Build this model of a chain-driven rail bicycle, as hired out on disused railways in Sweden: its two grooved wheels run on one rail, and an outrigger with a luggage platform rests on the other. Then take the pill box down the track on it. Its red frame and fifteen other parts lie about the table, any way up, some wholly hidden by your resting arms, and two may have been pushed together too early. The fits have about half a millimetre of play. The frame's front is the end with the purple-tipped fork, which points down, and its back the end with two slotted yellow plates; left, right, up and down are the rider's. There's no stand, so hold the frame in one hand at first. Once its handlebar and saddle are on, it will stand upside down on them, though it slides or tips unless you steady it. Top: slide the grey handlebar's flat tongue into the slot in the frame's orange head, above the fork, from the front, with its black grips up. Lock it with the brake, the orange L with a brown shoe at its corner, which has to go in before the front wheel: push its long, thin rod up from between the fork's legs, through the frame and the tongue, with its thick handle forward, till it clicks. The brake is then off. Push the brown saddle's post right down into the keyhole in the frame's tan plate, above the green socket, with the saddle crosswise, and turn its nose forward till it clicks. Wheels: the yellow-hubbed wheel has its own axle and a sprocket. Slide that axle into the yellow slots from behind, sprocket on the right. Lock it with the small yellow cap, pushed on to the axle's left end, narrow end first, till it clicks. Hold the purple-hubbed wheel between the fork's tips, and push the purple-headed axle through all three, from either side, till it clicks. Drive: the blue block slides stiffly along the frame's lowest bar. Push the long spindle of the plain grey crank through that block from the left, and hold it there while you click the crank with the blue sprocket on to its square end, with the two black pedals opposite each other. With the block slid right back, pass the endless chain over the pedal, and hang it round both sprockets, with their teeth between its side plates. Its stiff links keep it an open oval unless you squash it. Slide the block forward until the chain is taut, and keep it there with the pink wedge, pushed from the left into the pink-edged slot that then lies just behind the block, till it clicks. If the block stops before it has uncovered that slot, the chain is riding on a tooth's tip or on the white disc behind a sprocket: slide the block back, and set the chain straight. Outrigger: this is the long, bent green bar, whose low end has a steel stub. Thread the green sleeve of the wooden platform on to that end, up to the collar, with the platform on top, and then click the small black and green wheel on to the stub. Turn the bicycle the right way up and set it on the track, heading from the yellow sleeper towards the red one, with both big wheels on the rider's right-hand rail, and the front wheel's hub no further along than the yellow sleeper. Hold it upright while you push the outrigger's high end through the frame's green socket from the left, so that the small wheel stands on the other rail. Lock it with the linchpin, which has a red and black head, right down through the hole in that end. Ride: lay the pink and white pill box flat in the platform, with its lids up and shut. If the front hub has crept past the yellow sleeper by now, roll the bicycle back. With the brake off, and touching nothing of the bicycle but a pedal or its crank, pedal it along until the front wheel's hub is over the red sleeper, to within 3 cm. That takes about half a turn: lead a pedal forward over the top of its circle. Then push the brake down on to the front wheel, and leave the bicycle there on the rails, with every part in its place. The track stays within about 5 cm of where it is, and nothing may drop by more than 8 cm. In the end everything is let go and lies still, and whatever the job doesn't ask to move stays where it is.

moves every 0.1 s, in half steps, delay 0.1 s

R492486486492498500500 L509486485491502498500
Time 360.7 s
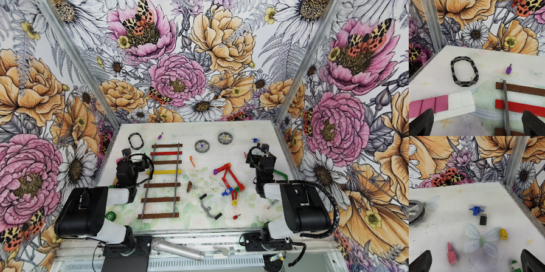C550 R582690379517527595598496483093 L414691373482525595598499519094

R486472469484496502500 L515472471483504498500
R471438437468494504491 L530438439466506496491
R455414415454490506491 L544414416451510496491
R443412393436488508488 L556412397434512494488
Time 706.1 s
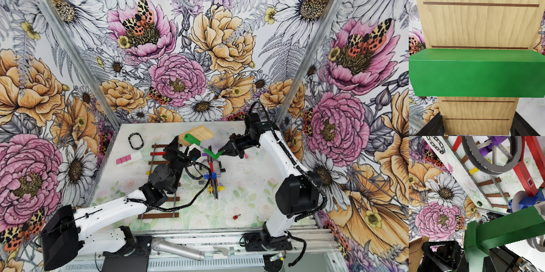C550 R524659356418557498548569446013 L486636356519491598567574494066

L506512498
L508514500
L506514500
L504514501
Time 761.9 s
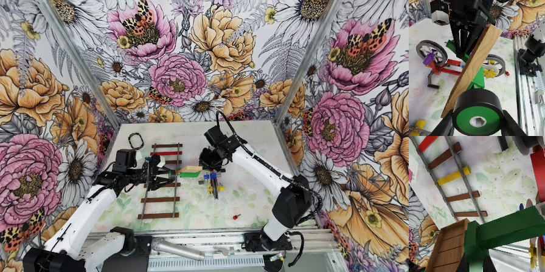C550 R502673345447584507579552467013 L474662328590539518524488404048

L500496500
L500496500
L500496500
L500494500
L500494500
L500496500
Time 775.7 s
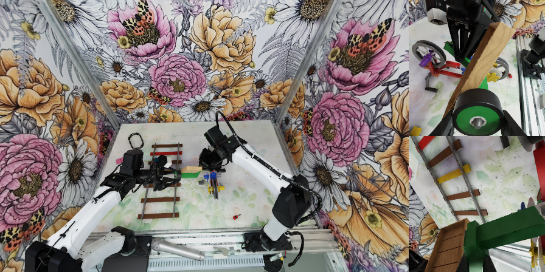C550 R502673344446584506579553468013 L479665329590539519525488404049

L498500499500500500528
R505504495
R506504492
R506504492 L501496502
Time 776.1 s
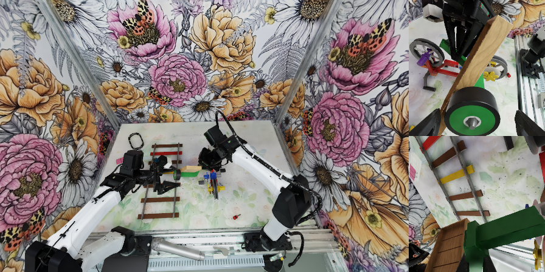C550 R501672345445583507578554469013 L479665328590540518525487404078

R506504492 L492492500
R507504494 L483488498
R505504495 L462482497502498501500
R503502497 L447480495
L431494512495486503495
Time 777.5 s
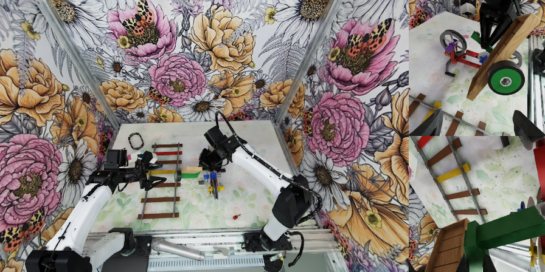C550 R502673344446584505579553468013 L464664333586543529537487408074

hold
hold
hold
R505492503506494500490
R509484502511490503490
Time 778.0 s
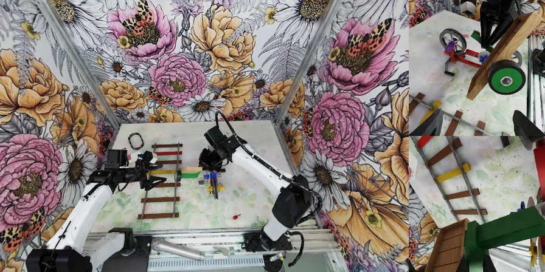C550 R502673344446584505579553469013 L464664333586543528537486408074

R520464505524478506490
R530446505535468509490
R537424501549456512490
R538410494557448512490
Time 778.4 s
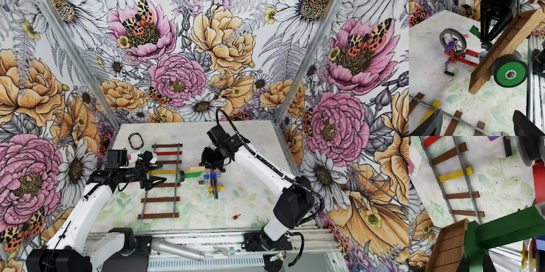C550 R505670346444583508581556482013 L464664333586543528538485408074

R530404494560442509490
R522404498564440506490
R513404503565438502490
R511406501565438497490
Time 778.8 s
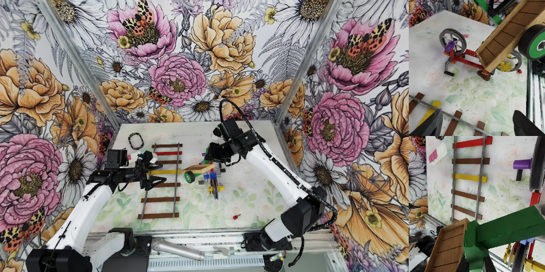C550 R509657347438577516578559520013 L464664333586543528538485408074

R510408499565438496490
R510412497564440494490
R514426496562444490490
R514436496559446487490
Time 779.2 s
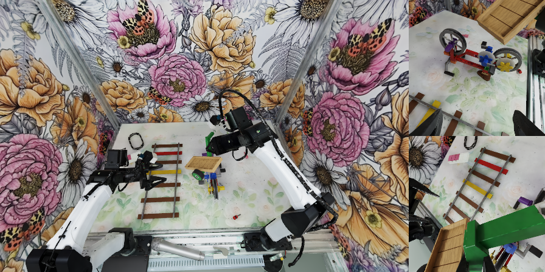C550 R511640349433570524567544560013 L464664333586543528538485408074

R510456497546454488490
R508472500534464489490
R504494499519476493490
R499506498507486494490
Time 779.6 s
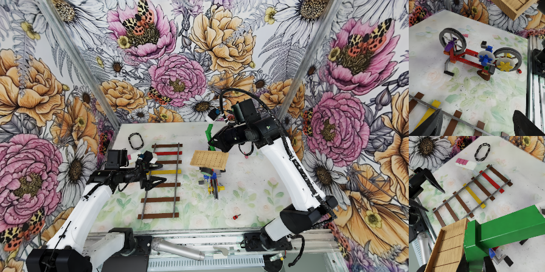C550 R512631349431567527553522582013 L464664333586543528538485409074

R498508499501494498490
R498506501
R496504501
R496504501
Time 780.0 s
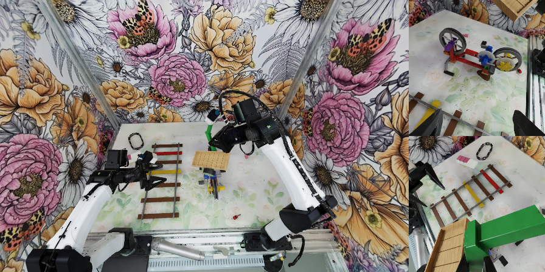C550 R513631349431568526550519584013 L464664333586543528538485409074

R496504501
R496504501
R498504501
R498504501
R499504502
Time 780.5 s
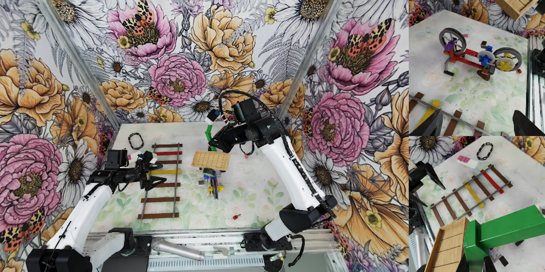C550 R513631349431568526550519585013 L464664333586543528538485409074

R499504502
R499504502
R499504502
L466518536493480506492
L432538571486460510492
L402556602479442514489
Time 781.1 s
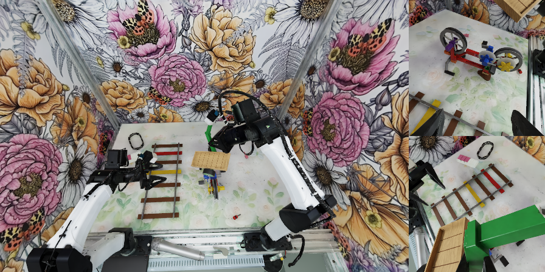C550 R513632349431568525550519585013 L463665335585543530540483410069

L389564614478434518492
L388564616479432522488
L384560619479430524492
L379556622480428526489
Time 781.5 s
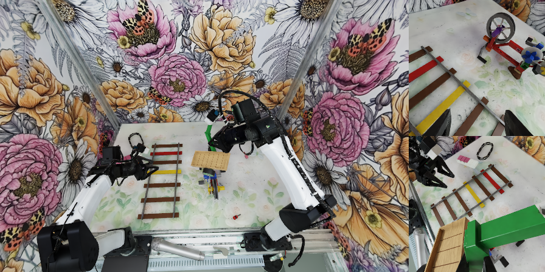C550 R512631349431568525550519584013 L448676350571554546566474430054

L372548628482426525492
L367538634486424526488
L365536634487422528492
L363536633487422528488
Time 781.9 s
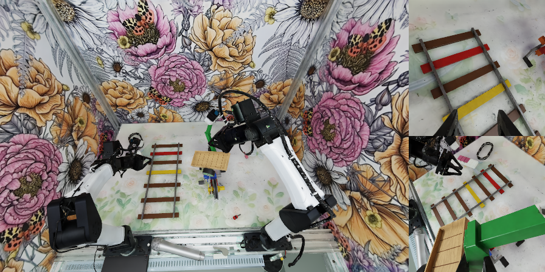C550 R512631349431568525550520584013 L432688366548567556587472459040

L360536629485420529492
L357536626485420529491
L356536622485418529495
L355534618485418529500
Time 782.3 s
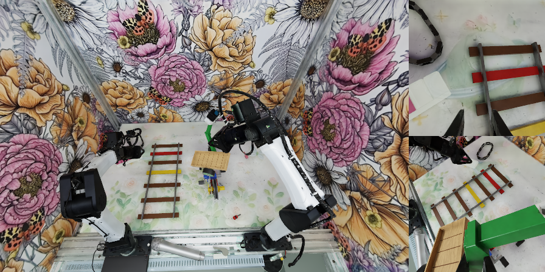C550 R512631349431568525550520584013 L416698385521579558597479493027

L356536612482418527500
L364534597480422526500
L370536581479426524500
L395526550481440522500
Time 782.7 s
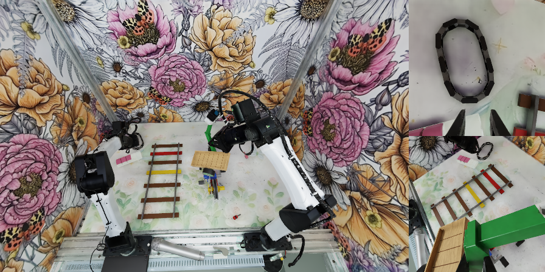C550 R512631349431568525550520584013 L399706406495584554596488527026

L413518525482452519500
L440506499486466516500
L456496491491478513500
L466492488495484512500
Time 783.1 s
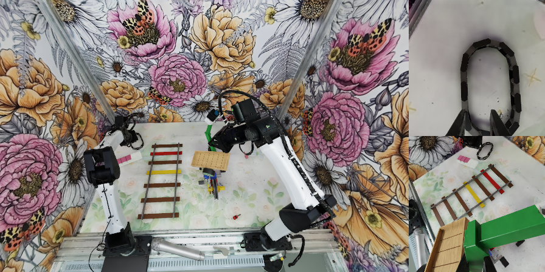C550 R512631349431568525550520584013 L391710412482587546589495545026

L471490491497488511500
L470488495497490511500
L472488495499490511500
L475488498499492511500
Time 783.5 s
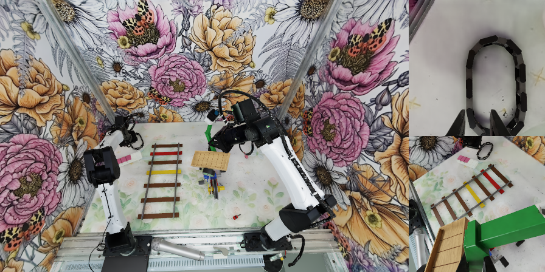C550 R512631349431568525550520584013 L389710411480588544588497548026

L481494499500494508500
L490494501499496504500
L496498501
hold
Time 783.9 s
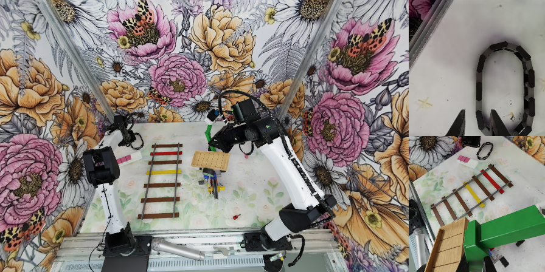C550 R512631349431568525550520584013 L387709411475587543586500550026

L502504499
L502506499
L502506499
hold
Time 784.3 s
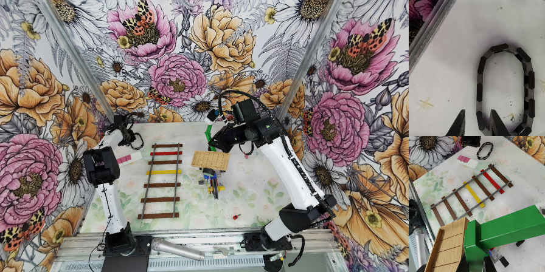C550 R512631349431568525550520584013 L386709411475587542586501551026

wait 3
L500506506502502499500
L499514511
L496526517504504499500
L495532522506504498500
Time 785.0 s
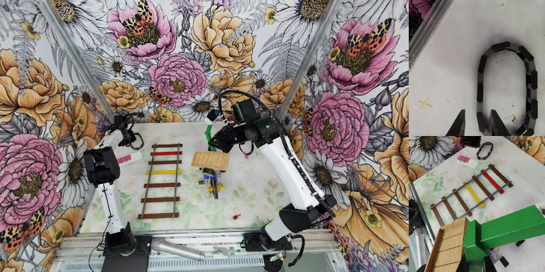C550 R512631349431568525550520584013 L386711411475587541586501551026

L496528524506506498500
L496520524506506500500
L496512526506506500500
L496508526508506500500
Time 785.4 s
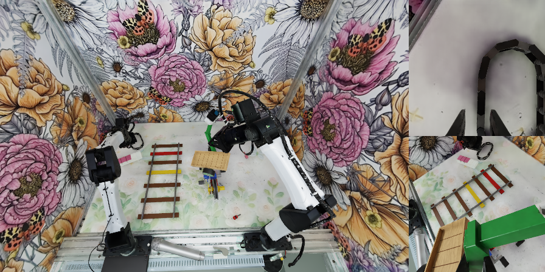C550 R512631349431568525550520584013 L385716412476588541586500551026

L496506524506504500500
L498504517506504500500
L498506517504504501500
L500508515504504501500
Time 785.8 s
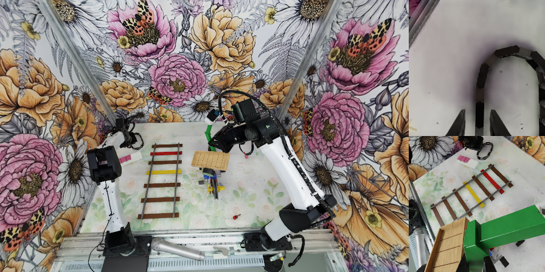C550 R512631349431568525550520584013 L385718414476587542586499551026

L500508515504504501500
L501504510
L501498510504504501500
L501496510504504501493
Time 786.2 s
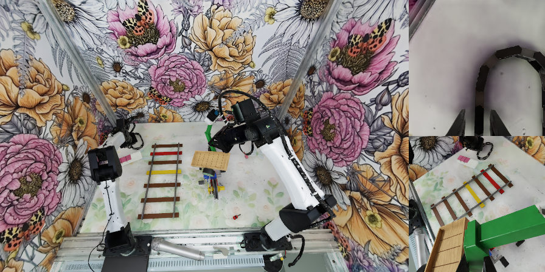C550 R512631349431568525550520584013 L384720415476587542586499551026

L501496510504504501493
L501496510
L500498508
L502498506
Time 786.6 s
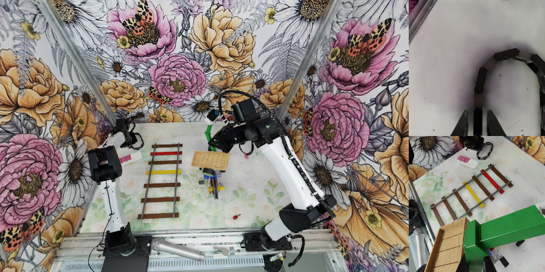C550 R512631349431568525550520584013 L384719416476587544587499550020

hold
L500502500500502500481
L500502500500500500481
L499502498500500500494
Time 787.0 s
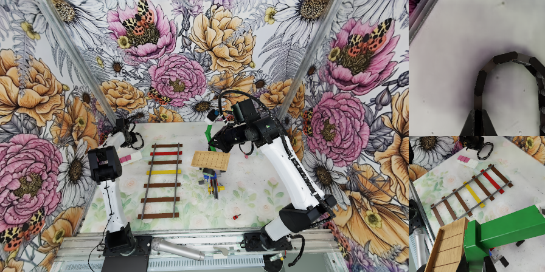C550 R512631349431568525550520584013 L384719416476586545587499549008

L499502498500500500494
L501502498498500499494
L501502498
L501504498
L501502496
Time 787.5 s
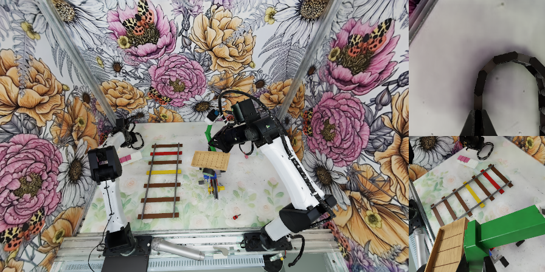C550 R512631349431568525550520584013 L384719417476586545587499549008

L501502496
hold
hold
hold
hold
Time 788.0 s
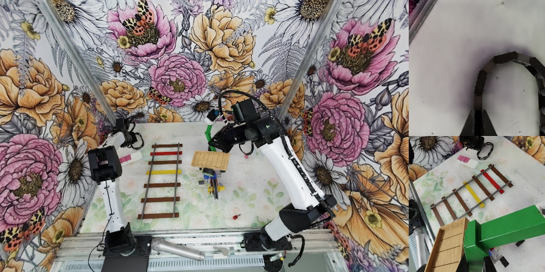C550 R512631349431568525550520584013 L384719416476586545587499549008

L499492498
L499482498
L503460495500498500494
L503440497
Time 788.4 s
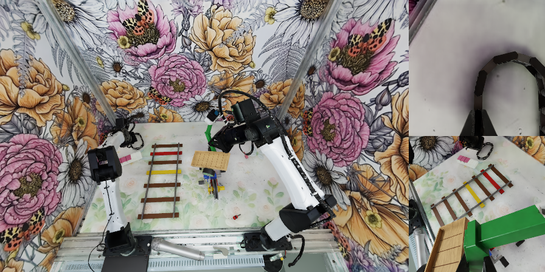C550 R512631349431568525550520584013 L384718416477587543587499549008

L504420476502496501494
L506398459
L502392419505496505494
L495388392509496504494
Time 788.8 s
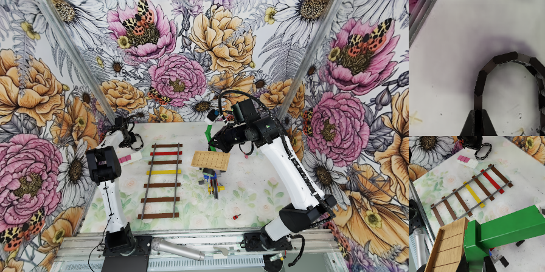C550 R512631349431568525550520584013 L386715411478589539587500549008

L487406371512496505494
L483426370516498506494
L493452372516500506494
L503468375516502506494
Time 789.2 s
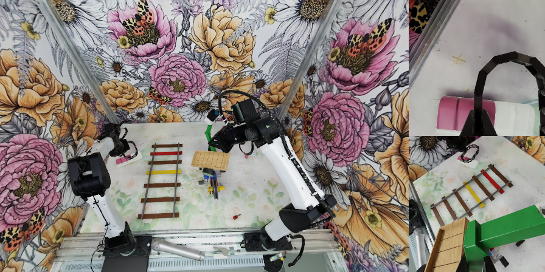C550 R512631349431568525550520584013 L385707387477590536586501552008

L513478383516504506494
L514484387518504506494
L517492397519502508494
L517500405517502508494
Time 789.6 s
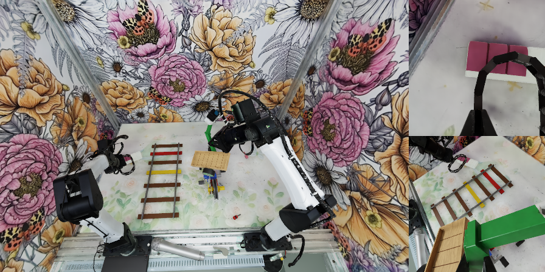C550 R512631349431568525550520584013 L387708363477590536585501552008

L513500432517502508494
L509496454516504506494
L502488485514502507494
L500484500514502505494
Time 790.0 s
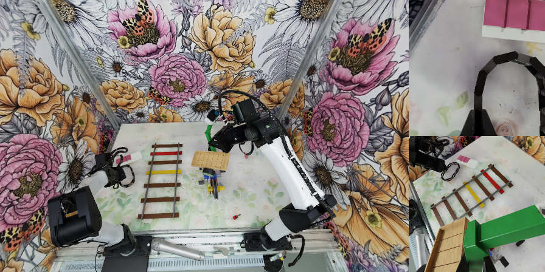C550 R512631349431568525550520584013 L390711349477590538585500552008

L498482509512502505494
L500484506512502505494
L499486504510502506494
L499486502509502504494
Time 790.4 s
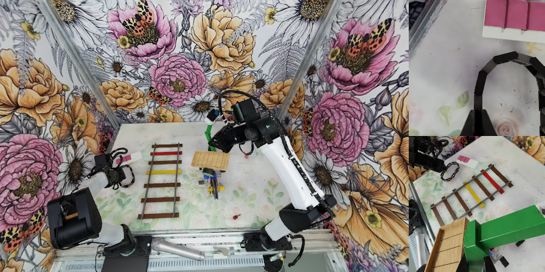C550 R512631349431568525550520584013 L390711349476589539586500552008

L499486504507502504494
L499490504505502503494
hold
hold
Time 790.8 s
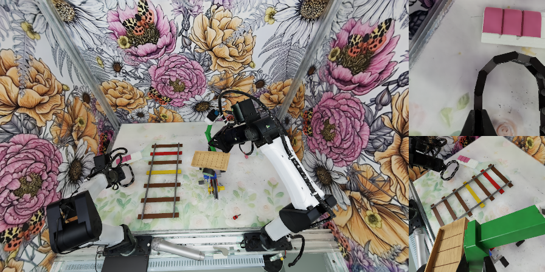C550 R512631349431568525550520584013 L389709350475587543586500551008

hold
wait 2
L502510499
L501518498
L501530498499498498494
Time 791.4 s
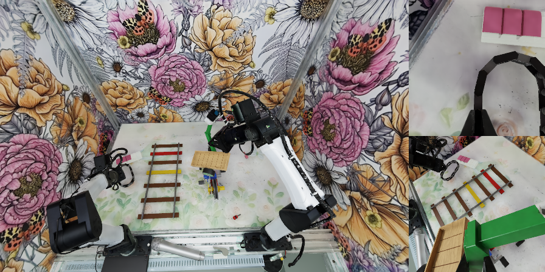C550 R512631349431568525550520584013 L389709349475587543586500551008

L502534499
L501536502
L501532502
L501530502
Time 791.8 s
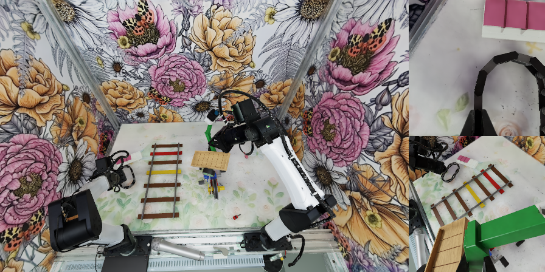C550 R512631349431568525550520584013 L390713349474586543586500551008

L501526504
L501530502
L502530501
L502528499
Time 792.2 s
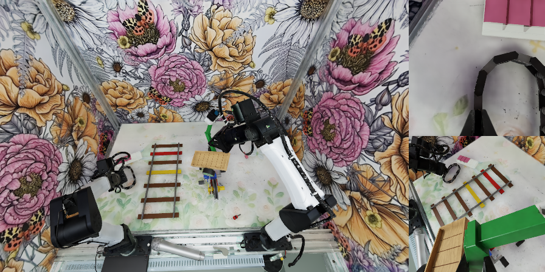C550 R512631349431568525550520584013 L390715349474586544586500551008

L501526502
L500520500
L502518499
L501516498
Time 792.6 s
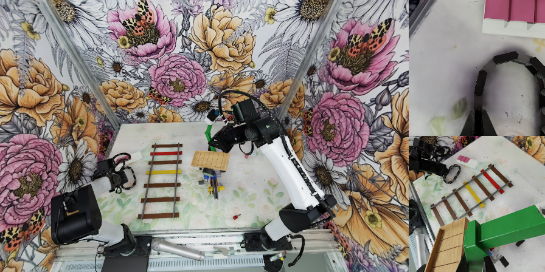C550 R512631349431568525550520584013 L390717349474586544586500551008

L501516498
L503516497
L503516497
L503514497
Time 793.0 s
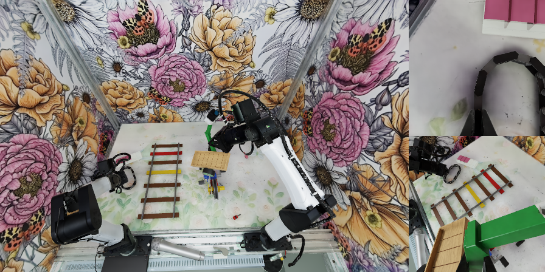C550 R512631349431568525550520584013 L389717349474586544586500551008

L501508498
hold
hold
hold
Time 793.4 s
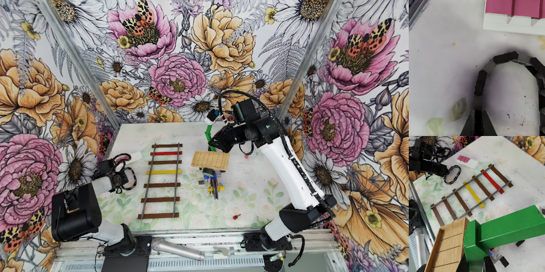C550 R512631349431568525550520584013 L390719349475587543586500551008

L502502499500500500532
L502500499500500500532
L501500498500500500523
hold
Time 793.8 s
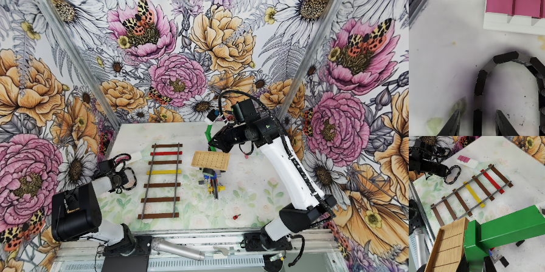C550 R512631349431568525550520584013 L390719349475587543586499552038

hold
hold
L503488497
L506480492
L511458480
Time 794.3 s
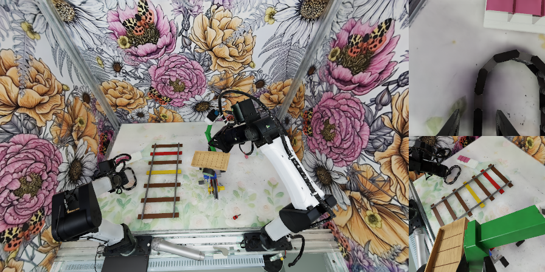C550 R512631349431568525550520584013 L390719349475587543586499552038

L518440473
L521438470493510504500
L525450469486520508500
L524468473471538514500
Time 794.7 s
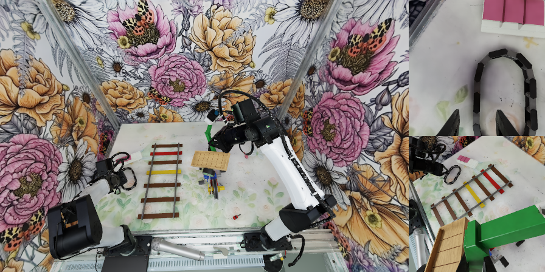C550 R512631349431568525550520584013 L392711346475586544586499551038

L522474482464552520500
L518474489459566525495
L517478487456572528495
L518484483451578527495
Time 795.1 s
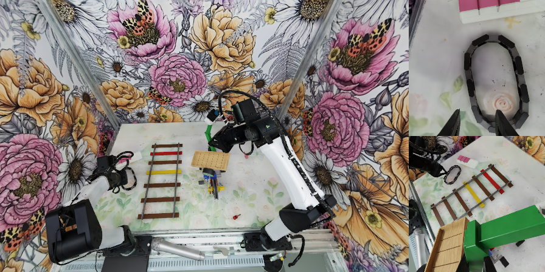C550 R512631349431568525550520584013 L396707345478590538595511528036

L521486478449580528500
L521486476449584526500
L518488475449586526500
L518496473448588522495
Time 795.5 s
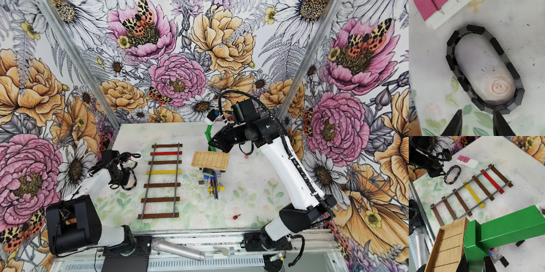C550 R512631349431568525550520584013 L400706344480594526596524487033

L517504471448588522495
L515508471447588518495
L516508473449586517500
L512504476452584515500
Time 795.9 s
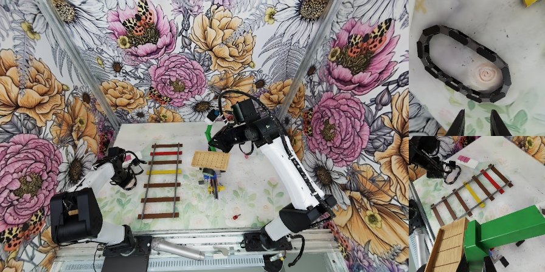C550 R512631349431568525550520584013 L403707341480597513579523444027

L512502476454582512500
L510502477455578510500
L509502477456576507500
L507498478462562506500
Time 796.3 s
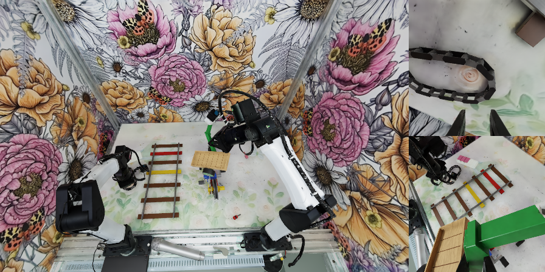C550 R512631349431568525550520584013 L405709340479598502551513415026

L505496478468550504500
L501492481476534504500
L500492484483522505500
L498492486486512504500
